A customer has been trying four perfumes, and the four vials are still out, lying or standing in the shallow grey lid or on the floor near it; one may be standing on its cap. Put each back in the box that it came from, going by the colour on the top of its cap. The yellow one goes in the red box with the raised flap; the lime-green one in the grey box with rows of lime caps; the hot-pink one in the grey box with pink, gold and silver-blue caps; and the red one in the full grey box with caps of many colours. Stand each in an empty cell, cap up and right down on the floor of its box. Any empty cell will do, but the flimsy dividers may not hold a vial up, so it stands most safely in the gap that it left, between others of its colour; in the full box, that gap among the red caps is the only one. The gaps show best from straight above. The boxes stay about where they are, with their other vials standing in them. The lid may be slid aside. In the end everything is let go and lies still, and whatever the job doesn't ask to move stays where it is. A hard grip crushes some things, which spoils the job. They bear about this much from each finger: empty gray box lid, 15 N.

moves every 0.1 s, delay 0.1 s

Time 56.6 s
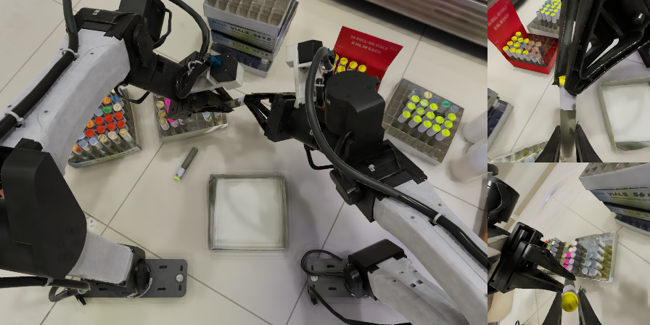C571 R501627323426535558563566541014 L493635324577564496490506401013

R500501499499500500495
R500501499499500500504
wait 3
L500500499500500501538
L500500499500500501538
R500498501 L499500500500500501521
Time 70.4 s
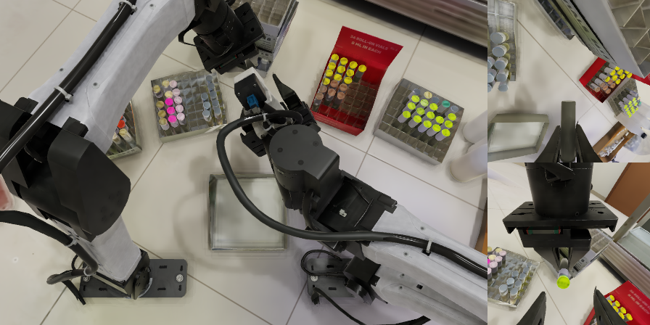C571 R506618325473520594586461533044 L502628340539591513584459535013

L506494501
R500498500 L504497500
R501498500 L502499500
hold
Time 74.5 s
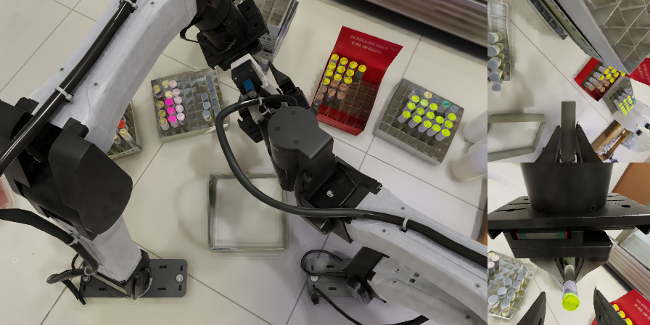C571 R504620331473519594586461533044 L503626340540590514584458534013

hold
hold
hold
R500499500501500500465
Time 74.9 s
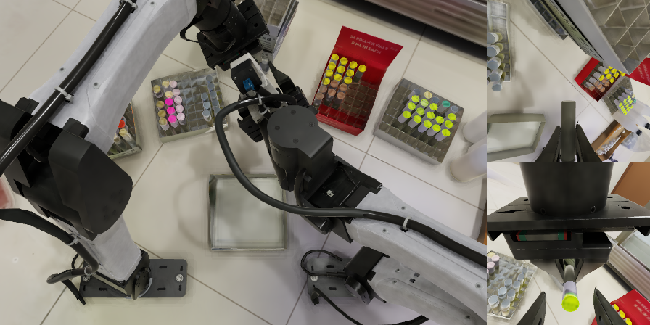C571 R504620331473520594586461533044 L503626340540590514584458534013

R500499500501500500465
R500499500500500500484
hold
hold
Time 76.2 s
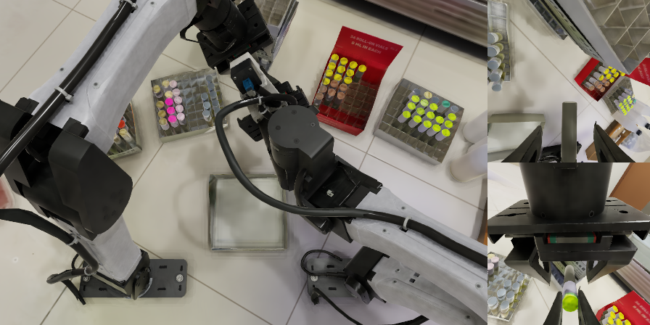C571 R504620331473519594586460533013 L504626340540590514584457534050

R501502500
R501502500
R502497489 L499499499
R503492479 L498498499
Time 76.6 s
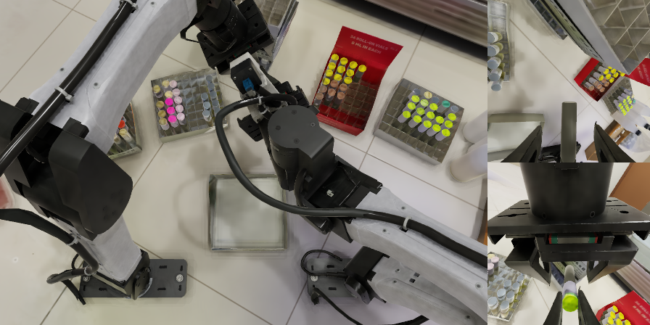C571 R504620331473519594585460533013 L504626340540590514583457535050

R513502482492503499500 L497496499
R521516491486506499500 L496494499
R526525501482509501500 L495491498
R527523504482510504500 L495488500
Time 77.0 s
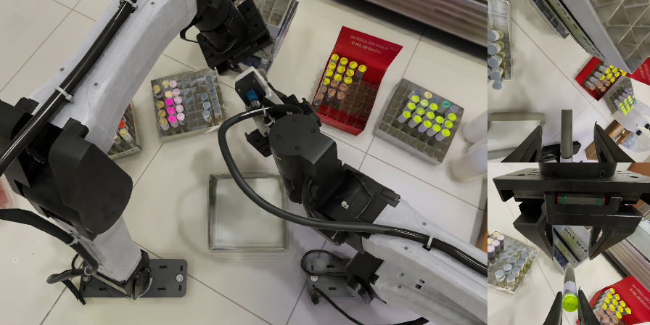C571 R509625326476533591583458537013 L503626340540591513584458536050

R517511504488507507500 L496489501
R516511502488507508500 L495488502
R520516501484508507500 L494487501
R527516503481511507500 L493484501
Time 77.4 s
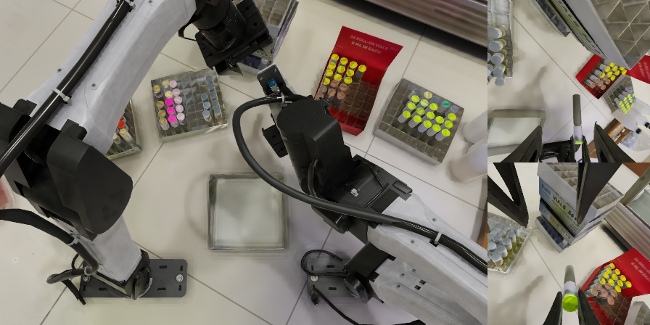C571 R518632327485548586586464535013 L503624339540591512584459536050

R527510505482512509500 L493484501
R528497510484514510500 L492483501
R529489514485515511500 L491483502
R517488512491510510500 L492486503503501499500
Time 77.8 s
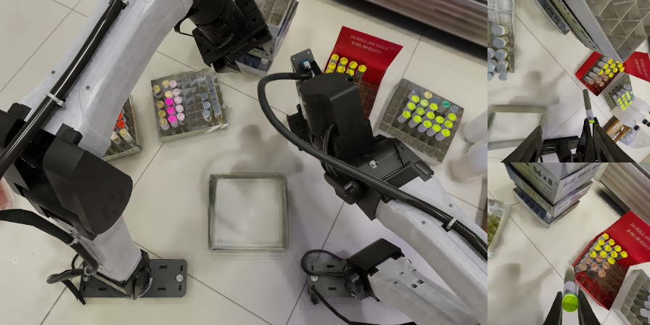C571 R530636328496566575593474527013 L502621338540591512584459536050

R515483514495509509500 L492489504503501499500
R517481514494508508500 L490489502
R524475519495511507500 L489487502503501500500
R515482514497507506500 L491488503503501499500
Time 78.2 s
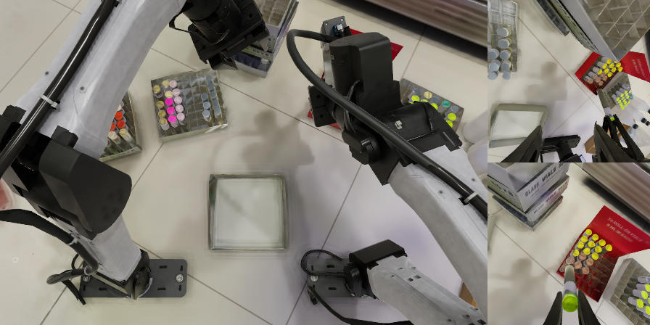C571 R538630333500571570597482517013 L501619338539591512584459536050

R516484513497507506500 L491489503504502499500
R521484512496508505500 L488489503504502500500
R528478517496510505500 L486488503504502500500
R518484512498507504500 L489488503504501500500
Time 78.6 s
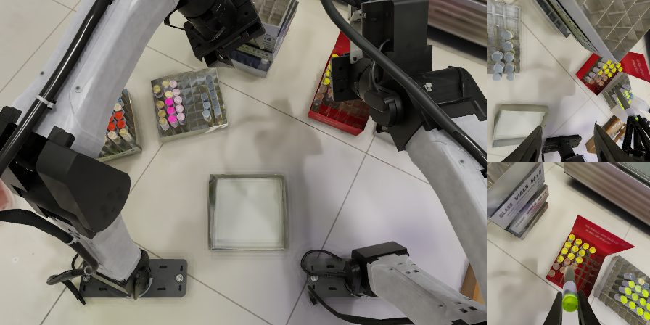C571 R545623338504574568599487508013 L499618338539591513584459535050

R521488510497507505500 L488488503505501500500
R528492507494508505500 L487488502505502500500
R537489510493510505500 L484487502506502500500
R524492508496506504500 L486487501505502500500
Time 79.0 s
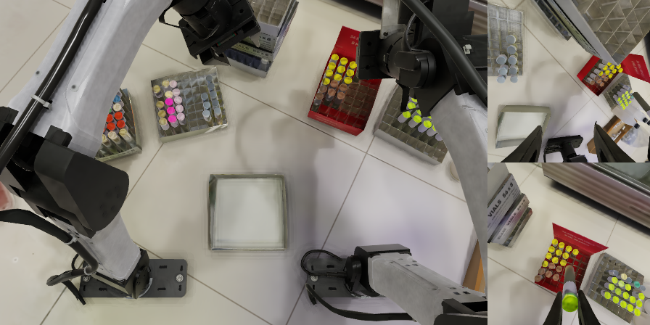C571 R555618341509577564600490498013 L498618339539591513585459534050

R524497504495506504500 L486487500506502501500
R529502499491507504500 L485487500506502501500
R538503499490510504500 L483486500506501501500
R539506497489509505500 L481486500506501501500
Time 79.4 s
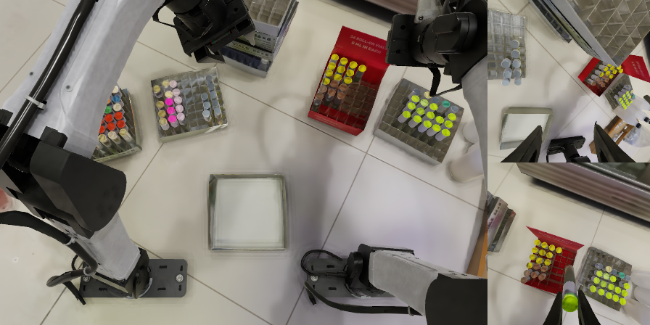C571 R566616342512581557599494487013 L496617340539591515585458532050

R538509493489509506500 L481487499506502501500
R534511492489508506500 L482489499506502502500
R533513489489507506500 L482490498506502502500
R533514487489507507500 L482491497505502502500
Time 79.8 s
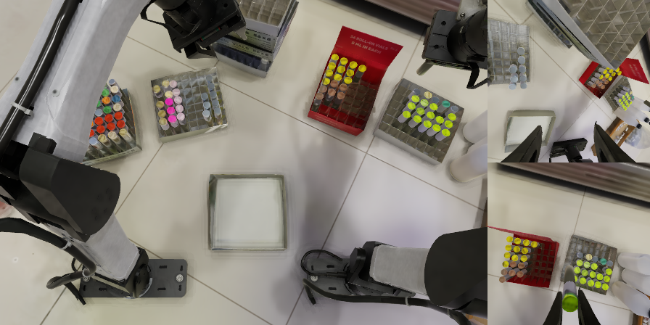C571 R579619339515589544597496475013 L493615340538591518586458530050

R533514486490508507500 L481492497504502502500
R529518488492505506500 L482493497504502502500
R523520491495502504500 L483494497504502503500
R518521492496500504500 L484494496504502503500
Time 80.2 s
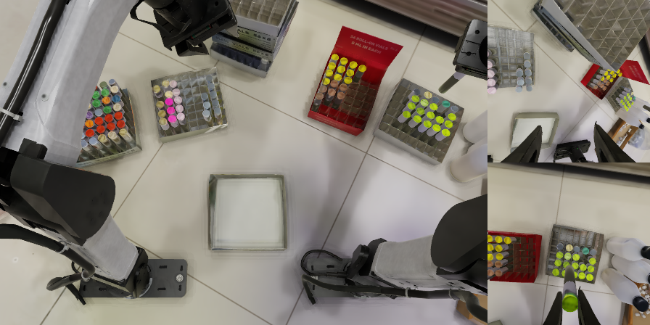C571 R591623335514593534594498466013 L490613341538590521586458527050

R513522493496500504500 L485495496503501502500
R509526492495500505500 L486496496502501502500
R505525493495499504500 L488496496
R502523494495499504500 L489496496
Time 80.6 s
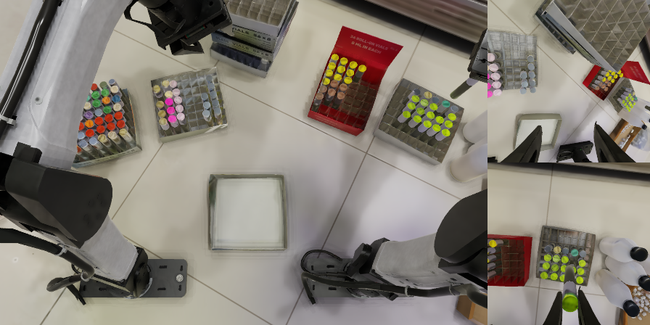C571 R597626334514593534593499464013 L488613341537590522587458526050

R499522495495499504500 L490496496
R498521495496499504500 L490496496
R498521495496499504500 L491496496
R498521495496499503500 L491496496
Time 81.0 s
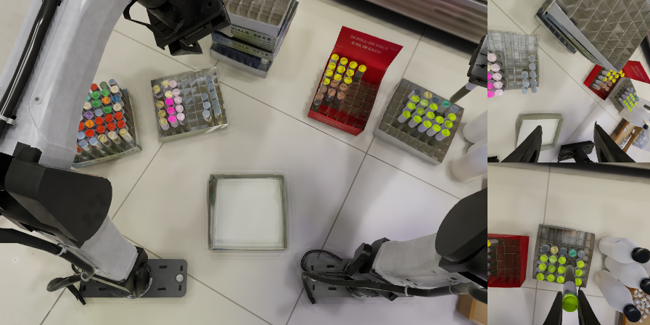C571 R598628333513593533594499465013 L487613341536591522587459526050

R498519495496499503500 L493496497
R498519494496500503500 L496498498
R499517495496500503500 L498500499
R498517494496500503500
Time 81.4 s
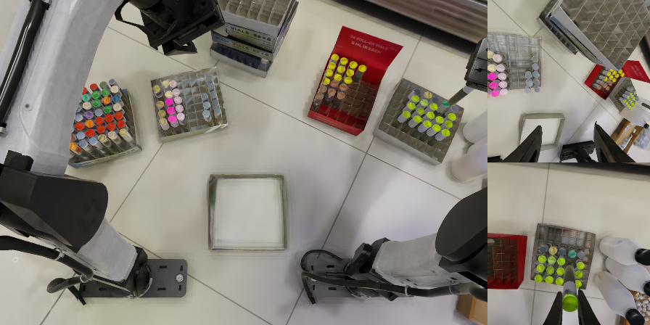C571 R598631333513594533594499465013 L486611340536590523588459525050

R498515495497500503500
R498515495496500503500
R498513495497500503500
R497512495497500503500
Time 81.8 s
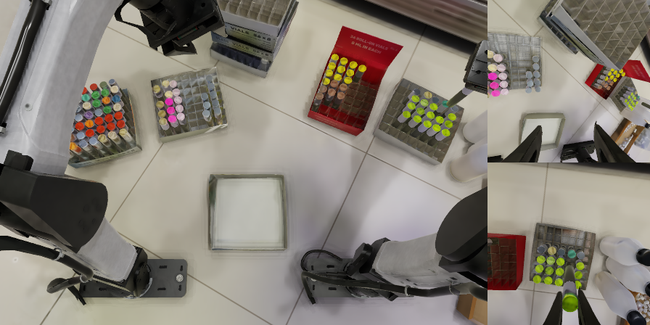C571 R598632333513594533594499465013 L485612340536591522588459524050

R497512495497500503500
R497512495497499503500
R498510496497499503500
R498506498
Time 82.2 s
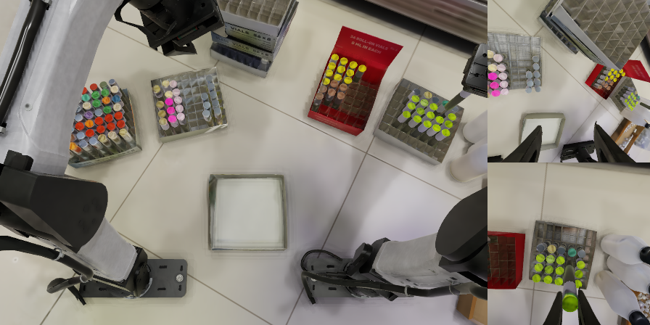C571 R598633332512594531594500465013 L485612340536591522588459524050

R498505499
R498503499
R499502498
R499502499
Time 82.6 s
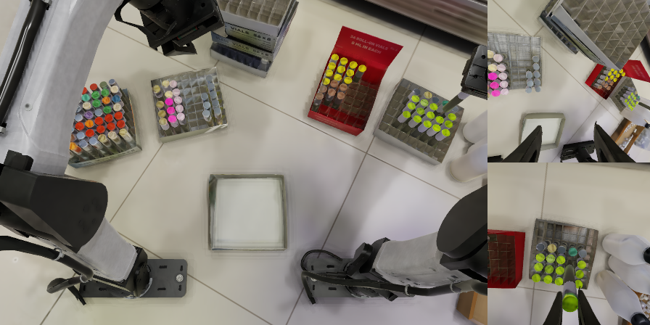C571 R598634332511595531594501465013 L485612340536591522588459524050

hold
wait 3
R501501500
R502503501
R504505501500501500500
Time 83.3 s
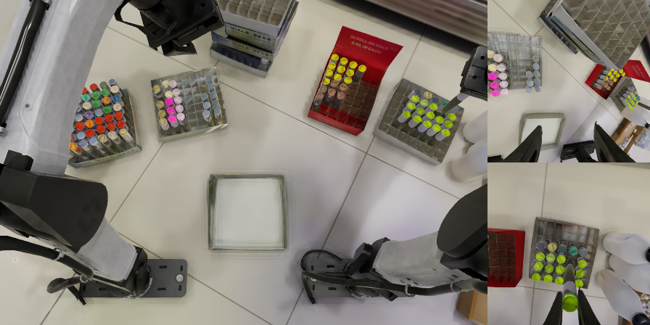C571 R598635332510595530594501466013 L485612340536591522588459524050

R505506502
R505506503
R503506503
R502506502
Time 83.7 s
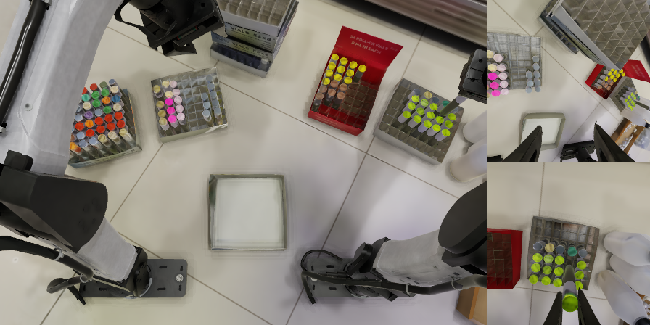C571 R598637332510595529594501465013 L485612340536591522588459524050

R502507502
R502508502
R502509502
R502513502
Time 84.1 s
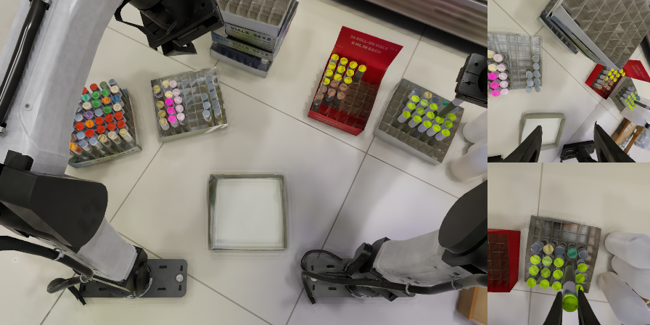C571 R598640332510595529594501465013 L485612340536591522588459524050

R502518501
R502516502
R502515502
R502514502
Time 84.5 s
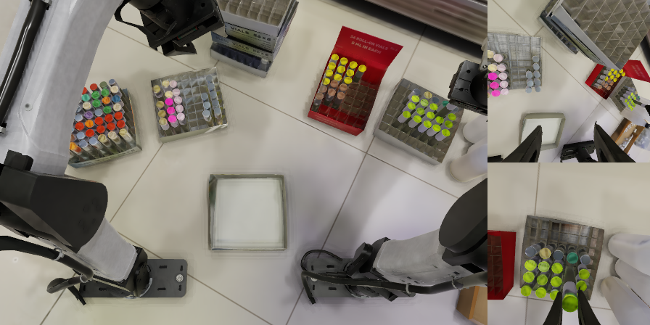C571 R598645332510595529594501465013 L485612340536591522588459524050

R502512502
R502510502
R502509502
R502507502
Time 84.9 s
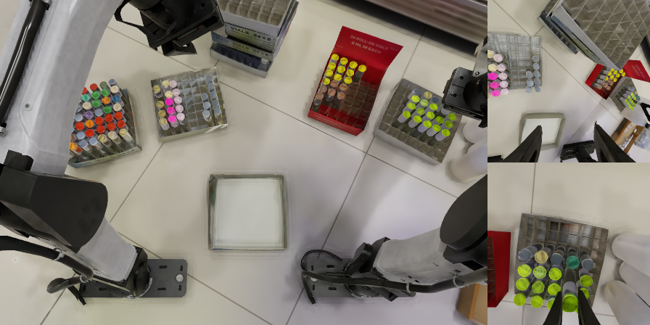C571 R598650332510595529594501465013 L485612340536591522588459524050

R502507501
R502506501
R502506502
R502508502
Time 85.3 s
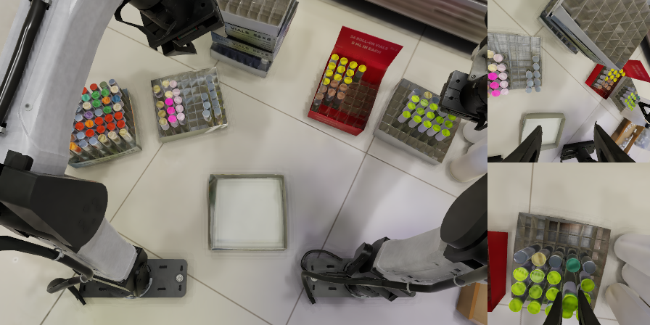C571 R598652332510595529594501465013 L485612340536591522588459524050

R502510501
R501512500
R501513500
R500513499
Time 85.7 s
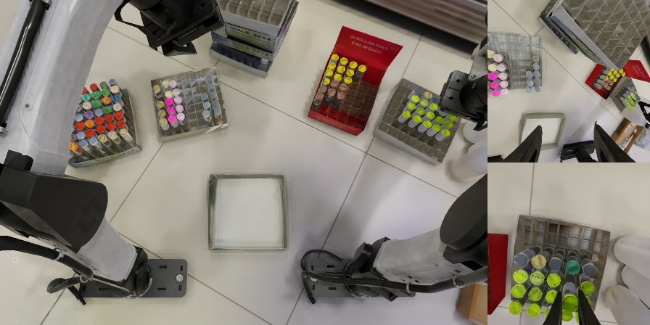C571 R599652333510595531594501465013 L485612340536591522588459524050

R500513498
R500513497
R500513497
R500513497
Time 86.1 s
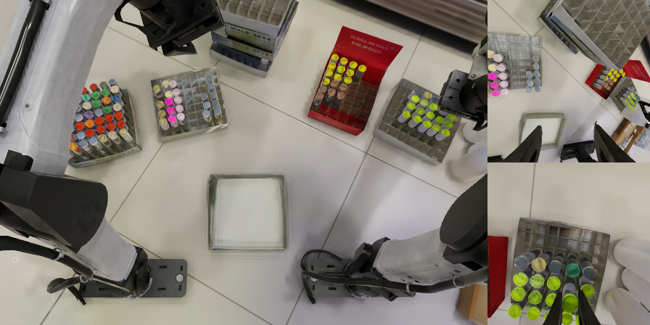C571 R599652333511594532594501465013 L485612340536591522588459524050

R499513496
R499513496
R499513496
R499513496497501501500
R499513496497501501500
R499513496497501501500
R499512496497501501500
R499512496497501501500
R500511497497501500500
R500510498497500500500
R500508499497500501500
R501507500497500501500
R501506501
R501504502
R501504503
